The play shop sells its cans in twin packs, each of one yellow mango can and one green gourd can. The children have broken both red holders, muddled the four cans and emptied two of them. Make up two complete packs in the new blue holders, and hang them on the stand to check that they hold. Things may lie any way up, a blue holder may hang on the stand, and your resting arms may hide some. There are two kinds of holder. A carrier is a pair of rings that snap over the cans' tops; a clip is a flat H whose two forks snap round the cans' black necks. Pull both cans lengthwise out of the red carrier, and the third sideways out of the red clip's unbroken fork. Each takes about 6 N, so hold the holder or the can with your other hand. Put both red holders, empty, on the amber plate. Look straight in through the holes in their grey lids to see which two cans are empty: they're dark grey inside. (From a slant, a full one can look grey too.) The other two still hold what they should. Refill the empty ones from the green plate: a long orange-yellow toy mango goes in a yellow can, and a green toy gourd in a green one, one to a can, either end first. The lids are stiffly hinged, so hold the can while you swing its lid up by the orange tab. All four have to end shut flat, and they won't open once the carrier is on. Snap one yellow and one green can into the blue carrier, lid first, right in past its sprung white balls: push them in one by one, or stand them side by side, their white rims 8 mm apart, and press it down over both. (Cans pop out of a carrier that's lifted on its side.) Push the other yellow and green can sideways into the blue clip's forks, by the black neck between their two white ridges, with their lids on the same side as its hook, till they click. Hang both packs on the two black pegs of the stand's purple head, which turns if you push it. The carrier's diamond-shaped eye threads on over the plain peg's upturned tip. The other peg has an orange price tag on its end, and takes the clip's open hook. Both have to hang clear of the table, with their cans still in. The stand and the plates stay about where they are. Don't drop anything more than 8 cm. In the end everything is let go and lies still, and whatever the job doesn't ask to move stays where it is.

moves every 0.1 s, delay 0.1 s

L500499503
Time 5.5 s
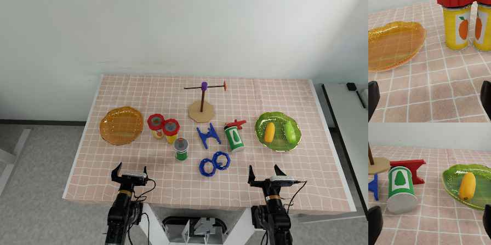C560 R580719319501527596600495501102 L435726322504539592598517488102

L499497506499500502500
L500496513499501503500
L502493518499502503500
L507491523500505503500
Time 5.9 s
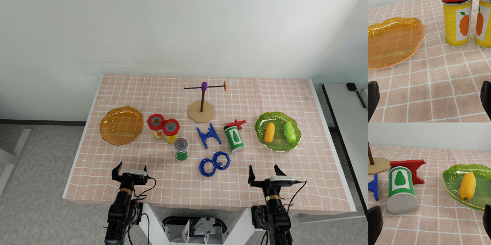C560 R580719319501527596600495501102 L435727324504543590598518487102

L512491525500507503500
L519492526500510502500
L524494527500512502500
L530498526500514501500
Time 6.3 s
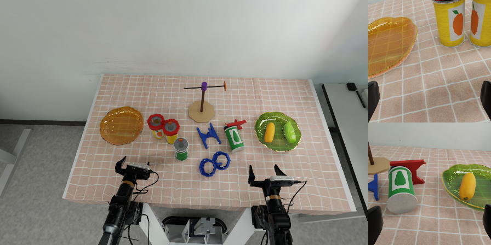C560 R580719319501527596600495501102 L439729330509548587596520479102

L533500526500515500500
L536503525499517498500
L539504524498519496500
L543507522498522495500
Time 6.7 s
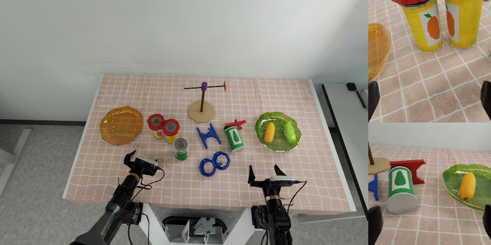C560 R580719319501527596600495501102 L449732336522553582590521463102

L544510520497523494500
L541511518497524493500
L539512516496525492500
L539514511497527490500
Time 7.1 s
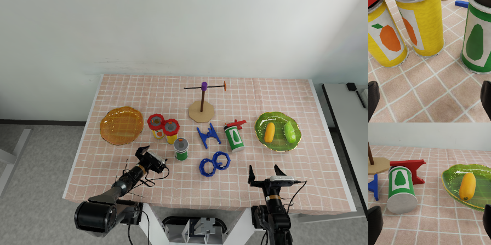C560 R580719319501527596600495501102 L460737341541557572580515442102

L540514507497528488500
L538513505500527487500
L536512503502526487500
L529508502504520489500
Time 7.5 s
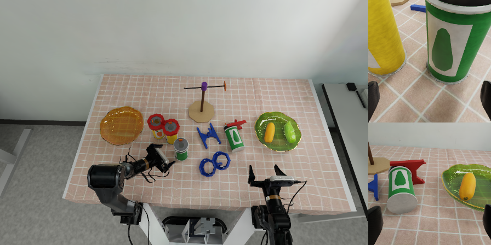C560 R580719319501527596600495501102 L474745342569554549557501418102

L522505501504515491500
L513501502503508494500
L507498502502504496500
L503497502502502497500
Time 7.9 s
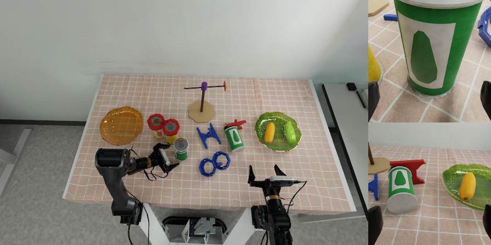C560 R580719319501527596600495501102 L480748342579547538544499410102

L502497502
L502497502
L502497503
L501497502
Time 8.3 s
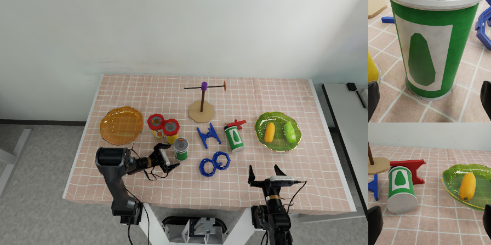C560 R580719319501527596600495501102 L481747342580546538543499410102

L500498501
hold
hold
hold
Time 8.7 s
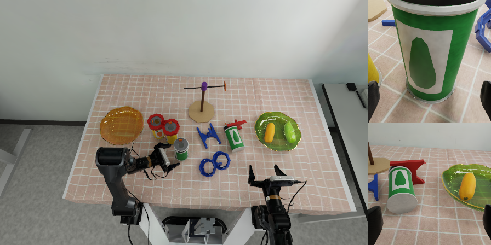C560 R580719319501527596600495501102 L481747342581545538543499410102

hold
L508502504
L516504507
L520506509
L520508511
L518509511
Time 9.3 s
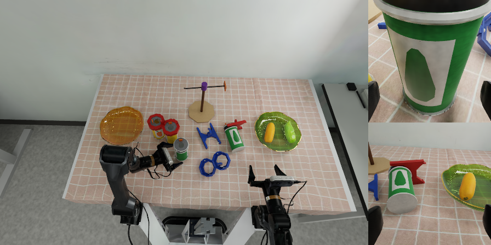C560 R580719319501527596600495501102 L486748344582544537542499409102

L518510511
L511508507
L506505504
L502503501
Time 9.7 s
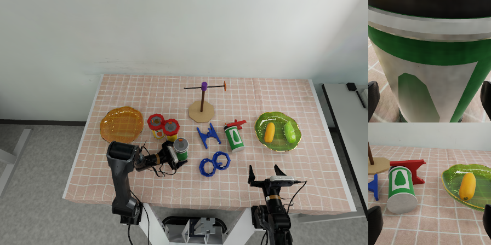C560 R580719319501527596600495501102 L491750347582544537542499409102

L501502500
L500502500
L500502500
hold
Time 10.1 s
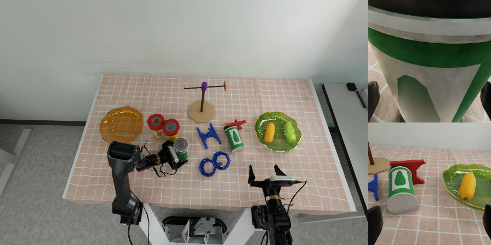C560 R580719319501527596600495501102 L491751347581544538542499409102

hold
hold
L500500500501500500460
L500500500501500500460
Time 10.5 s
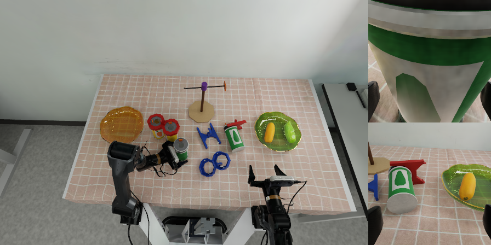C560 R580719319501527596600495501102 L491751347581545538543499410095

L500500500501500500460
L501500499500500499460
L500500499500500499460
L500500499500500499460
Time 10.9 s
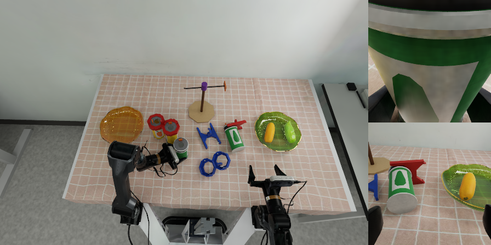C560 R580719319501527596600495501102 L491751347581545538543500410067

L500500499500500500460
hold
hold
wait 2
R494492501497497501460 L500490499
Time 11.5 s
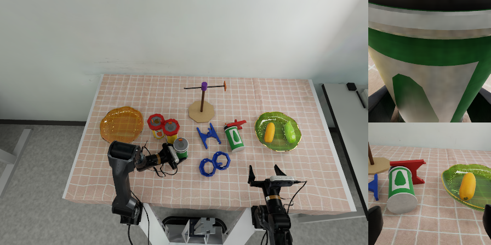C560 R580719319501527596600495501102 L491751347581544538543500410067

R488483502493494503460 L500479499
R479471507489490505460 L511471497505499502490
R473463511485488506468 L522466495510498504490
R467461517483488506481 L532474501510495506490
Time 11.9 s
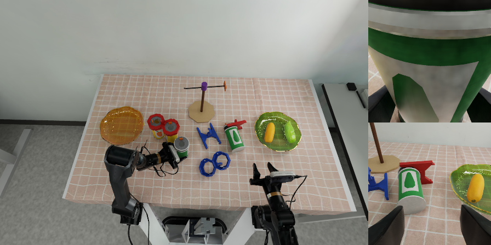C560 R576712321493535593600498508049 L493746346580545540543503410067

R464462521483489505494 L535482511508490506490
R458467526483490503500 L538483520504486504490
R454471529483492501500 L540477527501484501490
R448477531485494499500 L536473523499486498490
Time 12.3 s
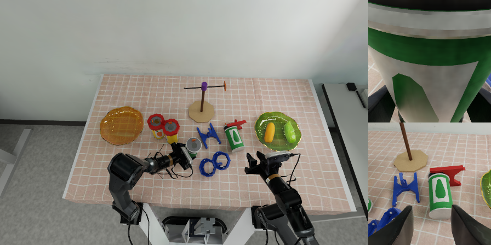C560 R563699328477551583597508523037 L504743347572550549550513414067

R444481532487495497500 L531474516498489496490
R436487529488496496500 L520480509499494496490
R432491527490496495500 L511483506501497497490
R431498522492498495500 L506485505503499497490
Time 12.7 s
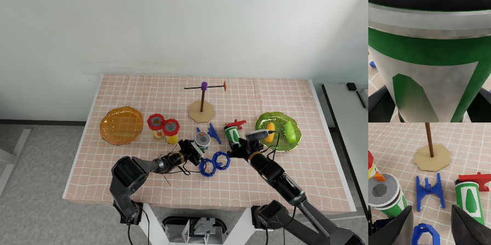C560 R543692339472564572595511528037 L512740350565552555559510420067

R432503517494499495500 L505485505503500497490
R445504510496499496500 L506484505503500497490
R458504507498500497500 L506484505503500497490
R478503504499500497500 L505486504503500497490
